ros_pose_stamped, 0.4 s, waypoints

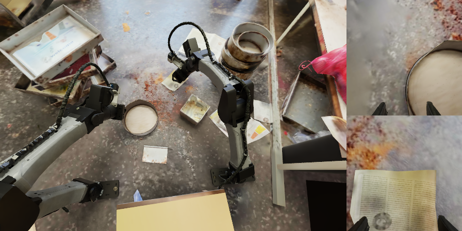R 543 -112 57, 33 37 -87, 74 -67 -1, 76. L 341 190 96, 48 -12 -87, -24 -97 1, 46. Camera 52 -14 714, 36 -7 -93, -10 -99 3
right_pose: {position: {x: 0.5427, y: -0.1125, z: 0.0569}, orientation: {x: -0.885, y: -0.390, z: -0.231, w: 0.107}}
right_gripper: {position: 0.0763}
left_pose: {position: {x: 0.3410, y: 0.1904, z: 0.0964}, orientation: {x: 0.960, y: -0.114, z: 0.253, w: 0.034}}
left_gripper: {position: 0.0457}

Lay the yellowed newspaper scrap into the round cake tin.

right_pose: {position: {x: 0.5339, y: -0.1119, z: 0.0004}, orientation: {x: -0.891, y: -0.386, z: -0.220, w: 0.098}}
right_gripper: {position: 0.0758}
left_pose: {position: {x: 0.3373, y: 0.1863, z: 0.0384}, orientation: {x: 0.961, y: -0.110, z: 0.252, w: 0.030}}
left_gripper: {position: 0.0453}
